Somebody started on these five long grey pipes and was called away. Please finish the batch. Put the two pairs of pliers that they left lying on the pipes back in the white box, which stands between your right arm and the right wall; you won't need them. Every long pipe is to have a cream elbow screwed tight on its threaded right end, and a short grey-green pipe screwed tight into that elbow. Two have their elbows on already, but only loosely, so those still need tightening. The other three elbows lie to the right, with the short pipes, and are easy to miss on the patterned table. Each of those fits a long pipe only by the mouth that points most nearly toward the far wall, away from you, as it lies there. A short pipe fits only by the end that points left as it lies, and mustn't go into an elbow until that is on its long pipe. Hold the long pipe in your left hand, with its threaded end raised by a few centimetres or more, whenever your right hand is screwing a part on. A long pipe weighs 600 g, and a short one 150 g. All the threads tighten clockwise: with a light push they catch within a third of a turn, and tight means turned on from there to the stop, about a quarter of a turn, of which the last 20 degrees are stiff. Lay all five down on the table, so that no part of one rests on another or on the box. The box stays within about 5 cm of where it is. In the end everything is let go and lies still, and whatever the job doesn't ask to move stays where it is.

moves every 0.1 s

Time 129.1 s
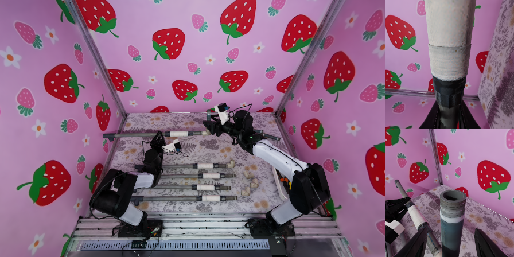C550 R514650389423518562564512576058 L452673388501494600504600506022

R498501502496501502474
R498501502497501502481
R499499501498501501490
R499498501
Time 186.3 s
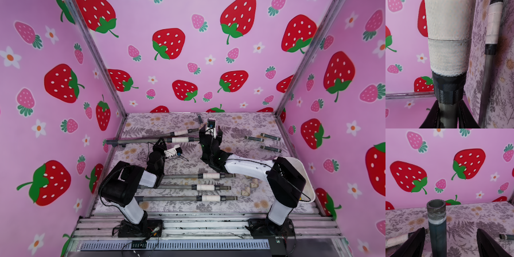C550 R521662389513509599599499487066 L452688388497508600500600492022

R484500502502465501500 L500490501504500499490
R483501500502464501500 L501490501504500499490
R483499498502464501500 L500490501504500499490
R482497497502464502500 L500490501504500499490
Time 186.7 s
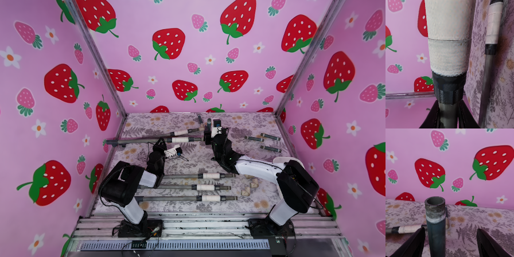C550 R521663390486510598599501514066 L452688388497508600500600492021

R482496495503463502500 L500490501504500499490
R482498493503463501500 L501490501504500499490
R482500491503463501500 L500490501504500499490
R481499490503462501500 L500490501504500499490
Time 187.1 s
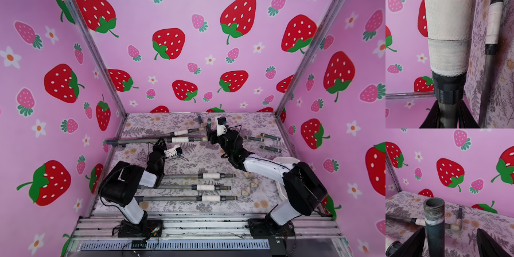C550 R521663392462510592592504538066 L452688388497508600500600492021

R482499488503462501500 L500490501504500499490
R483499487503462501500 L501490501504500499490
R482499486504462501500 L500491501503500499490
R482500486504470501500 L500491501503500499490
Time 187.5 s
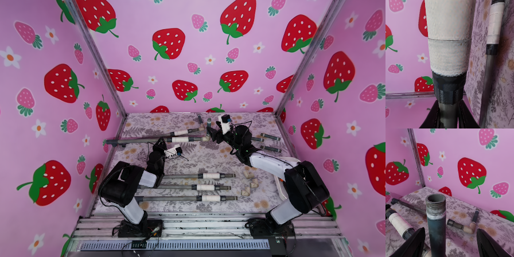C550 R521663391435510575576507565066 L452687388497507600500600493021

R482500488504478501500 L500492501503500499490
R484498490504486500500 L501495500
R487497493505490500500 L500497500
R490497496505493500500 L500498500
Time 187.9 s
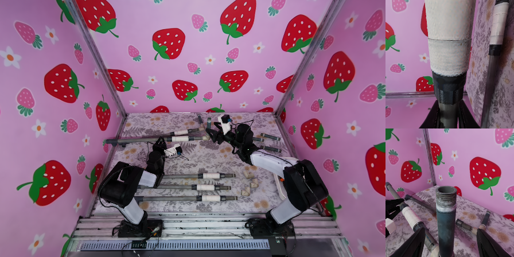C550 R518664389426509567568508573066 L452686388497506600501600494022

R492498498504495500500 L500498500
R494498499503496500500 L500498500
R497498499503498500500 L500497500
R498498499 L500497499
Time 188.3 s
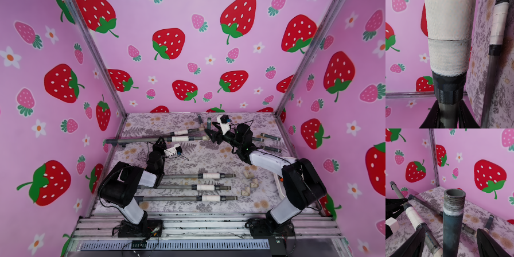C550 R517663389424507564565505576066 L452686388497506600501600494022

L501498499
R500502500 L500498500
R500503500 L500497500
R500504500 L500497500
R500503500 L501497499
R500503500 L500497500
R500503500 L500497500
R501503500 L500497500
R501503500 L500497499
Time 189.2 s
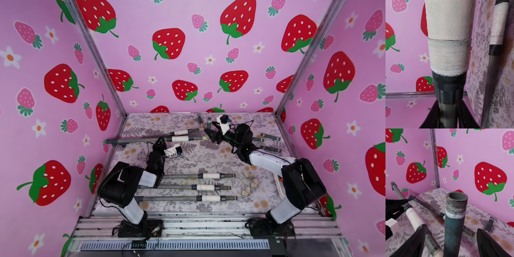C550 R517662389423506564564504576066 L452686388497506600501600494022

R497503505497500501486 L500498500
R493503510496500502486 L500499500500500500490
R493502509496500502474
R495497506497500502481
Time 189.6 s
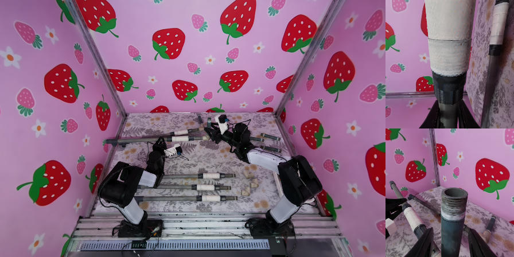C550 R515665391423507564564506577046 L452686388497506600501600494022

R499494502498501502490
R500494501
R500495501
R501495501
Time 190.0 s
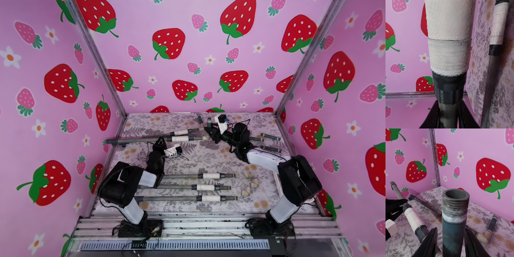C550 R514665391423507564564507577036 L452686388497506600501600494022

R501495502500501501464
R501495501500501501464
R501496501500500501480
R501496500501500501480
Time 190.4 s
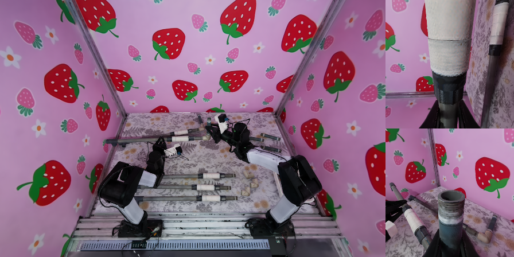C550 R514664391424508564564509576021 L452686388497506600501600494022

R501496500501500500480
R501496501501508500490 L500499495500498500490
R502496501501517499490 L500499490500496500490
R503496502501524499490 L499499486500494500490
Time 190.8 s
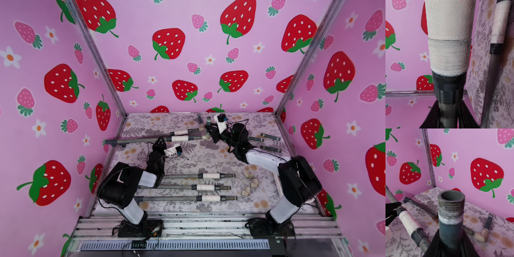C550 R514663392430508571571508570021 L452685388495505600501600495022

R505498501501527498490 L500500483500493500490
R507504500499529498490 L501504481499493501490
R508508500498529498490 L502507481498493501490
R509509499498530498490 L502507481498494501490
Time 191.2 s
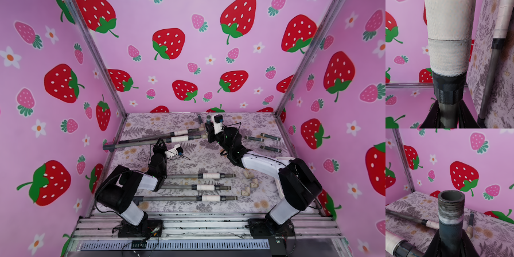C550 R515662393452508588588504547021 L452684383487504599502600496022

R508507499498530499490 L502506481498494501490
R508506499498530499490 L502505481498493502490
R507506501498530500490 L501505481498492502490
R506508502498530500490 L500506481498492502490
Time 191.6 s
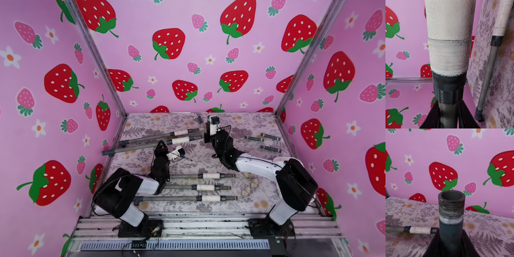C550 R516661393478508597598500522021 L453683379482504598502600497022

R505510501498530500490 L500508481497492502490
R506510500498531500490 L501507481497492502490
R509509499498533501490 L503506481497493502490
R509509498499533501490 L504507481497493502490
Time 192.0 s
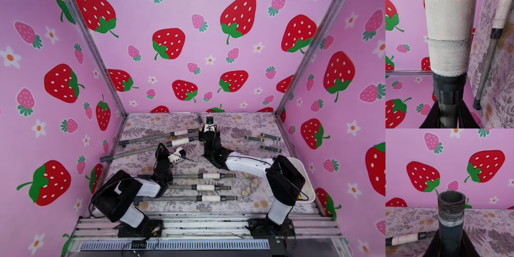C550 R516661393502509600600498498021 L453683375474504596502600497022

R510510497499533501490 L505508481497494502490
R511511496499533500490 L506508481497494502490
R511511495500534500490 L507508481497494502490
R508512501493525496490 L506508486497497502490
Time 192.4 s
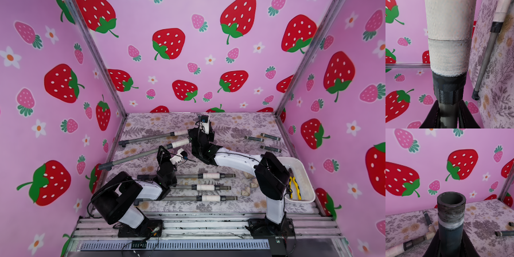C550 R516660394533510594594496467020 L454682369465503594502600497022

R506514506485516493490 L504509491497499502490
R507515504487510494490 L505509495497502502490
R510518500490507494490 L508510497496504503490
R514523498493506494540 L510512498495505505490
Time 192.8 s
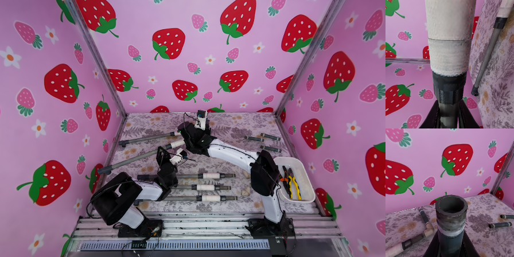C550 R515659395540517590592493460024 L453681368462503592504600498022

R511523499495504493540 L509512498495505505490
R508520501496503494535 L506511498496504504490
R506517501497503494506 L500511499496501504490
R505516501497502494500 L494511498496498504490
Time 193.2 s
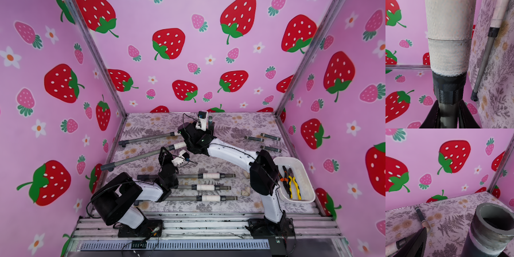C550 R516661395542518589591491459062 L457682368468503595503600497022

R504513500497501495500 L494509499496497503490
R502507499498501497500 L495507499497497502490
L496504500498498501490
R496497492 L496502500
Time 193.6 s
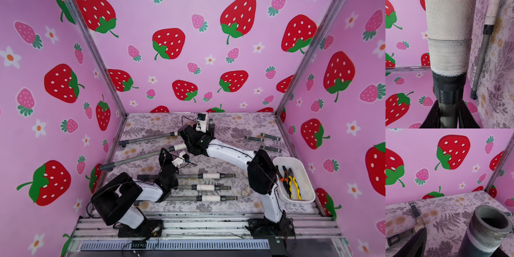C550 R518665395545519587589485458062 L456684367468506595499600494022

R492493486 L497500500
R490490483 L497499500
R489490482502499502500
R490493483
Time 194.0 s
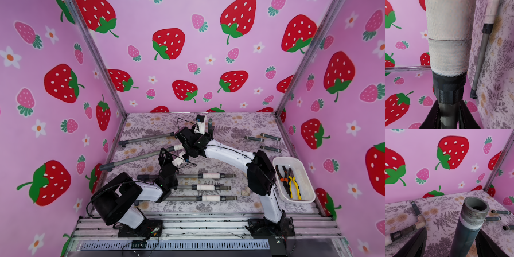C550 R516664391545519587589485458062 L456685368467506594499600493022

R493494486
R495493488
R494491490
R494492490
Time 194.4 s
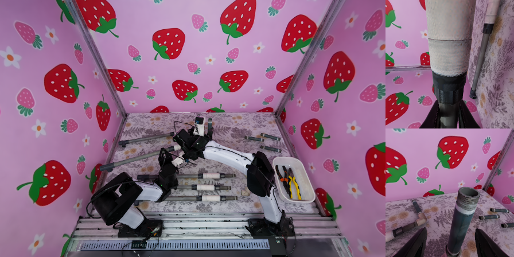C550 R514664388545519587589485458062 L456685368467506594500600494022

R493493490
R495494491
R496495494
R498495496
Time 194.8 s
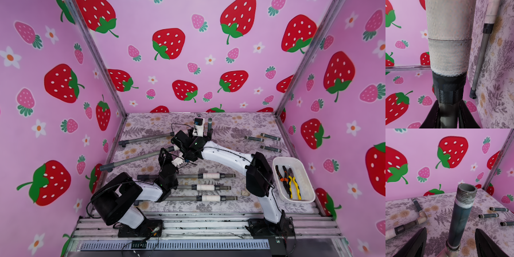C550 R514664386545519587589485458062 L456685368467506594500600494022

R498494497
R497494498
R497494498
R497494498
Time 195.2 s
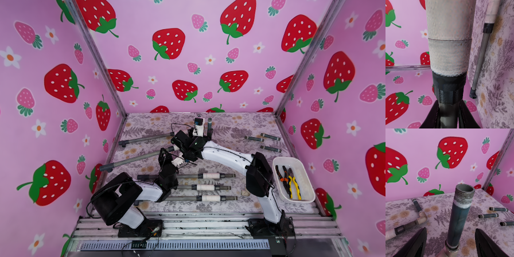C550 R514663386545519587589486457062 L456684368467506594500600494022

R497496498
R498498499
hold
hold
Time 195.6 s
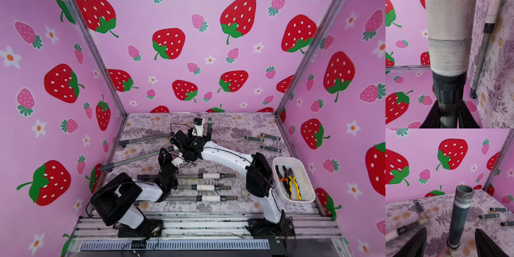C550 R513662385544518588590486458062 L455684368467506594500600494022

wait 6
R505496487495495502500 L502505508492500498490
R509492474490489503500 L504509516484501496490
R521489468486485504500 L507510523479501494490
R530481467484483507500 L511512526477503492490
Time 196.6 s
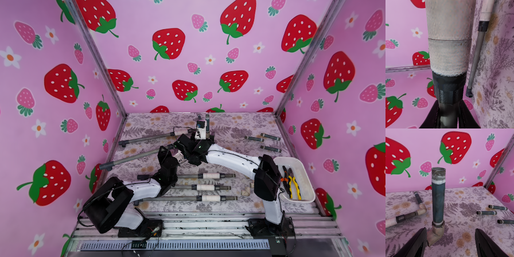C550 R515663380540524589592483464062 L454685371465515593503599485022

R528481477487485507500 L512516519479504493490
R527490480487484507500 L510521515477504495490
R528502482485483505500 L509521514476504495490
R525508483485484503500 L508515515479502496490
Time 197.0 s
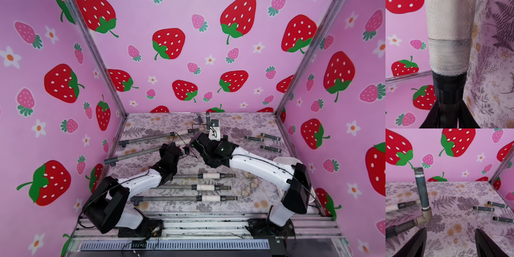C550 R528657372526538589597485479062 L457689377471539587509592462022

R525508482486483505500 L508512517480502495490
R525511479486482506500 L508513517479501494490
R523515480487483505500 L507512516481501495490
R521517480487482505500 L507512516480501495490
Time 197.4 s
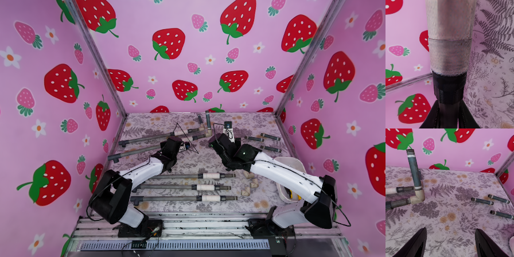C550 R539660366514550586599487491062 L458692382475556579514583446021

R519520479487481506500 L507512516479502495490
R517523480487482505500 L507510515481502496490
R517523479488481506500 L507510515480502496490
R516525478488480506500 L507510513479502495490
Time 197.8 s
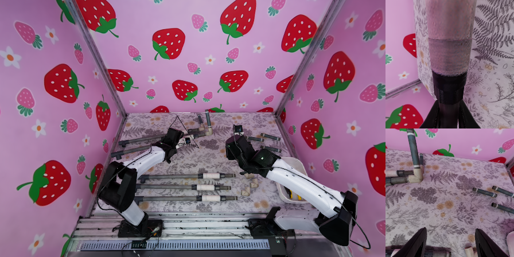C550 R548666360503560580599490503062 L460695388479571568518571431021

R515526478488480505500 L507510512480502496490
R514525478488479506500 L506511511479502496490
R513526477488478506500 L506512509478503496490
R513528476488479506500 L506513508478503496490
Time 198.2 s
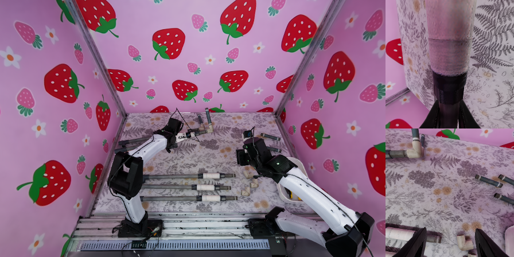C550 R557673356494568573599495513062 L461697393484581557521559422021

R513528473491481505500 L505513506477503496490
R512527473495484504500 L505514504476504496490
R512527474498487503500 L505514501475504496490
R514526475500489503500 L505516499475504496490
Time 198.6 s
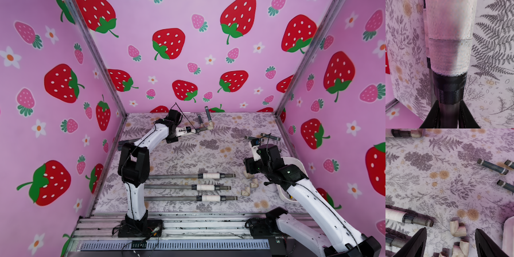C550 R566681349487574566598499521062 L463700400489590543524545414021

R516525477501490503500 L505517495473505496490
R516523479501491503500 L505517491473506496490
R506515485501490503500 L503515485477506498490
R501513487501489502500 L502514480478506498490
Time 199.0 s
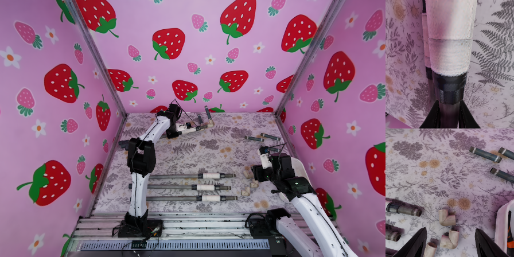C550 R576688343487573567598499520062 L464703406493595529525530408021

R499513489502489502500 L502513477478506499490
R501515488501491502500 L503512480479506498490
R501513489501492503500 L502512480481505498490
R498509491502491503500 L501511477481505498490
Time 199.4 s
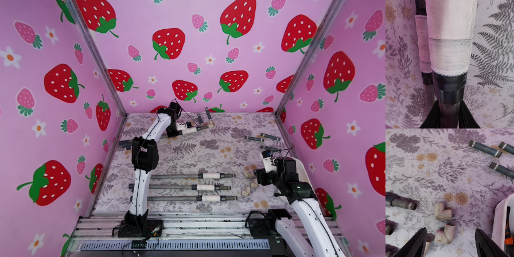C550 R580692340487574566598498521062 L464705408496598522525522406022

R496508493502491503500 L500510475482505499490
R494508493502491503500 L501509476483505499490
R494507493502492503500 L502508475483505499490
R495507493503492503500 L502508475483506498490
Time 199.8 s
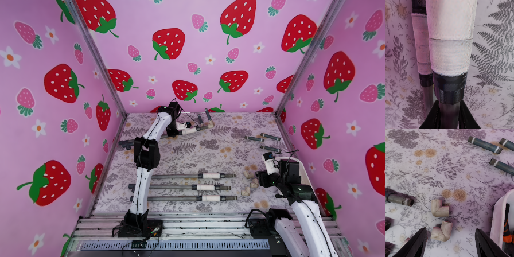C550 R581693339486574566597498522062 L464706408496598518525518405022

R495507494503493503500 L502509475483505498490
R493505496503493503500 L501508474484505498490
R490503497502492503500 L500507473485505499490
R489502498502493503500 L501507472485505499490
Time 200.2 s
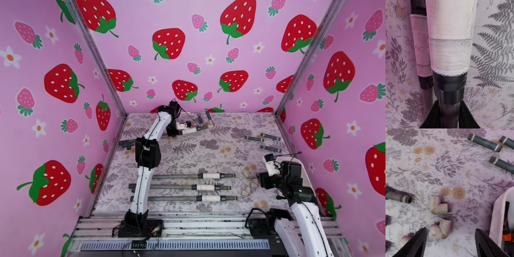C550 R583695338486574566597498523062 L464707409497599516525516404022

R490502498502493503500 L501506473486505499490
R490501499503494503500 L502505474487505499490
R490501499503494503500 L501506475487504500490
R492501499502495503500 L499505477489503500490
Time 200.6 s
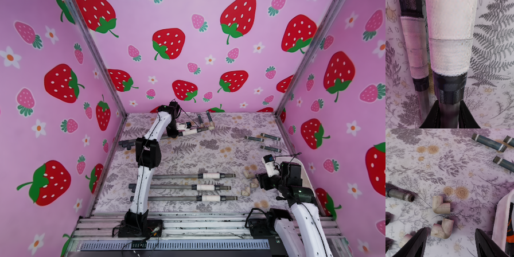C550 R581696337483574565597499526062 L465708407499599511522511403022

R494499501502497502500 L498504480490502501490
R497498502502498501500 L498503483492501501490
R499499502 L498502486494500502490
R500499502 L498501491496500501490
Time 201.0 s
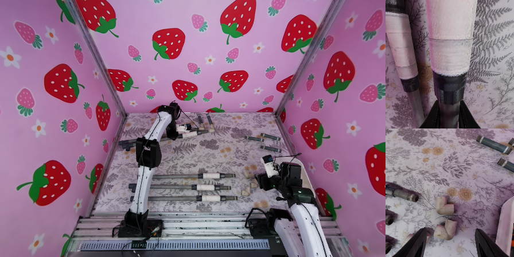C550 R580696337480573566596500529062 L465708403499600505520505402022

L499501495
L499501498
hold
hold
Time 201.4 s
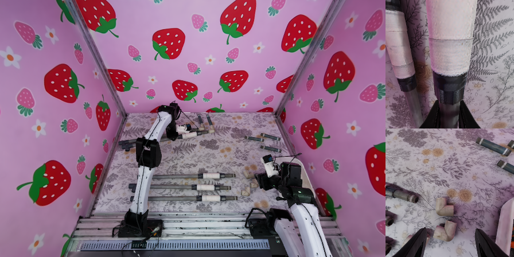C550 R580695337480572566596500529062 L465708402499600504520504402022

hold
R496514502 L500510499
R491528504 L500520499
R489537505 L500525499
R493537512501504500500 L500518501
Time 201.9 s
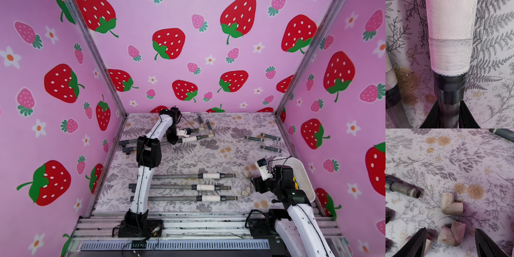C550 R576706336477574563594501533062 L464717400497600498520499402022

R497533519503506500500 L502509506506499499490
R499531523504506500500 L502504509507499499490
R501517520505505500500 L501500507507500499490
R503501518506505501500 L498497504505500500490
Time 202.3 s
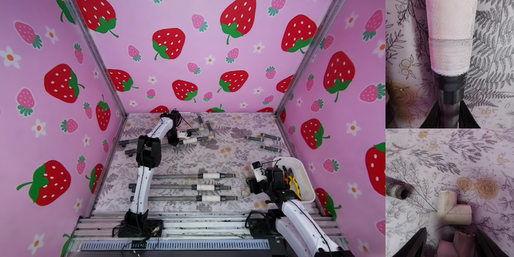C550 R575717340479575563595501531062 L465723401499600501520501402022

R502493513506504501500 L497500501504499501490
R502494508504503501500 L498503501503499501490
R502497505502503500500 L499505501
R502499502 L499507501
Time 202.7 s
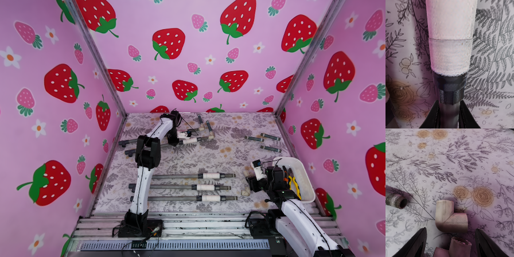C550 R575715342479572566595500530062 L465723401499600503520503402022

R502500501 L499506501
L498506501
L499506501501500501515
L499506501501500501515
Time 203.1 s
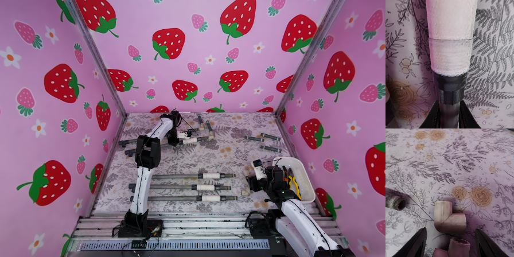C550 R575715342480572567596501528062 L465722402499600505520505402028

L499506501501500501514
L497507495
L496507493497499502500
L496505493497499502500
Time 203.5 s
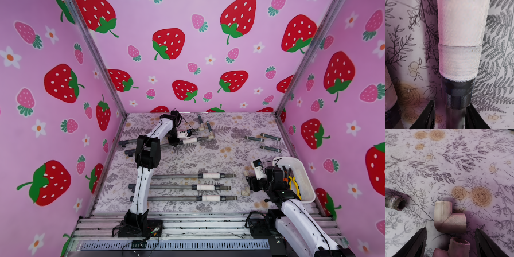C550 R575715342480572567596501528062 L465723403500600507520507402036

L496504493497499502500
L496504494497500502500
L497504495497500502500
L497489494497500502500
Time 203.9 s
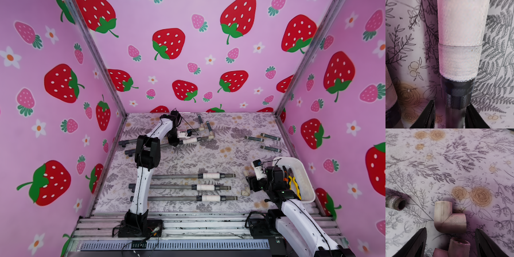C550 R575715342480572567596501528062 L465723403500600507520507402036

L497474494497500501500
L498468497
L506467490502501500500
L513473476502503501500
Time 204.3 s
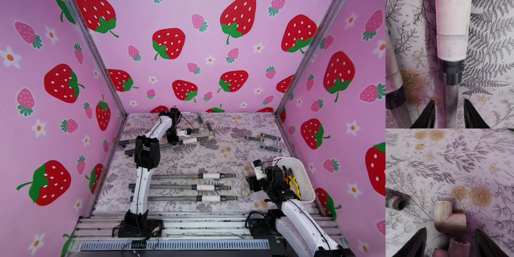C550 R575715342480572567596501528062 L464717402499600505521505402036

L515477469502504502500
L523479470505505501500
L525484472507505500500
L523489470507504500500
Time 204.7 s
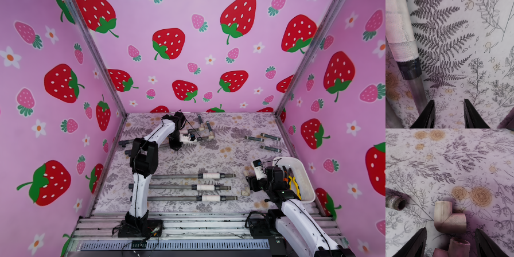C550 R575715342480572567596501528062 L469711388496600504515504401036

L517491485507502499500
L518492487508502499500
L520493484508502498500
L522495474507503499500
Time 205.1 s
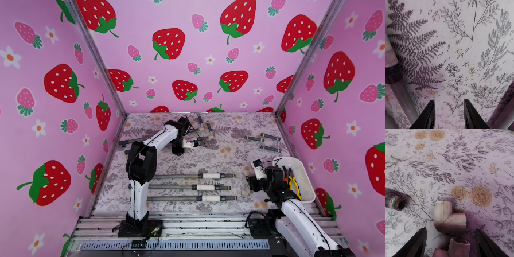C550 R575715342480572567596501528062 L474710378495600507511507401036

L520493483507503498500
L522494484508503498500
L521497482508502498500
L522499473507502498500
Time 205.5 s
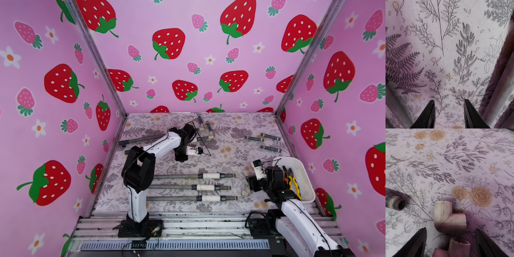C550 R575715342480572567596501528062 L479710368494599510506510401036

L521497482506502497500
L522498483507502497500
L523500482507501497500
L522503476507502497500
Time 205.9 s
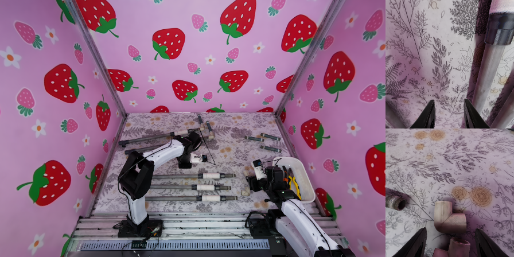C550 R575715342480572567596501528062 L485711357495599513501513401036

L522501481506502497500
L519502488506500496500
L517503494505498496500
L514505494504498497500
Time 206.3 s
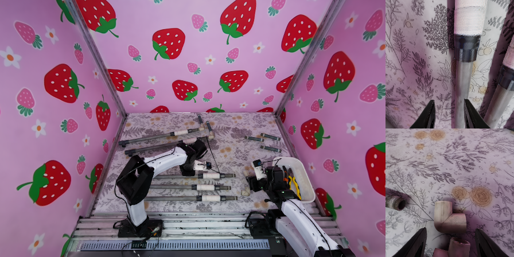C550 R575715342480572567596501528062 L489713349496599515499515401036

L514504495504498497500
L513502496503499497500
L512501498503498497500
L511500499503499497500
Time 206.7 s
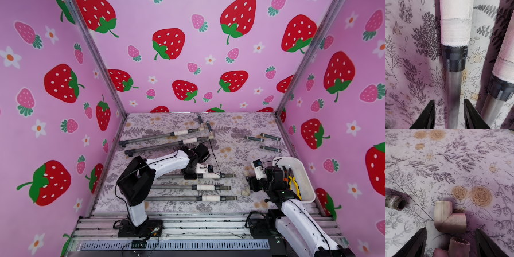C550 R575715342480572566596501528062 L492714346496599515500515401036

L511501499503499497500
L510501498503499497500
L510500499503499497500
L508499501503499497500
